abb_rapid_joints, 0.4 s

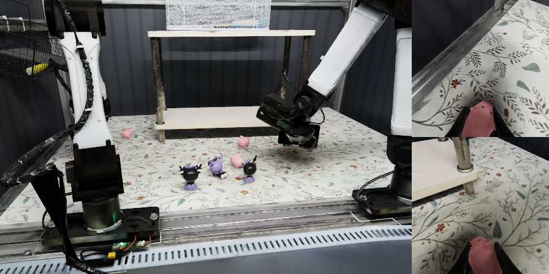R joints 46 98 34 -6 58 66, 290 -205 43, 72 -46 -52, -53 -85 1, 30. L joints 12 112 46 24 -17 -16, 427 451 17, 62 45 -64, 59 -81 0, 32. Camera -445 175 364, 92 -12 -37, -13 -99 0
T_ROB_R: MoveAbsJ [46.0,98.1,34.1,-6.5,57.5,66.4], vmax, fine, tool0;
T_ROB_R: g_MoveTo 30.5;
T_ROB_L: MoveAbsJ [11.8,112.0,46.4,23.6,-17.1,-15.8], vmax, fine, tool0;
T_ROB_L: g_MoveTo 31.7;

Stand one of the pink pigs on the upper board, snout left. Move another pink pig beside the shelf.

T_ROB_R: MoveAbsJ [46.4,81.8,35.7,-11.6,49.3,50.0], vmax, fine, tool0;
T_ROB_R: g_MoveTo 25.0;
T_ROB_L: MoveAbsJ [9.8,108.3,45.7,19.3,-19.7,-18.2], vmax, fine, tool0;
T_ROB_L: g_MoveTo 26.5;
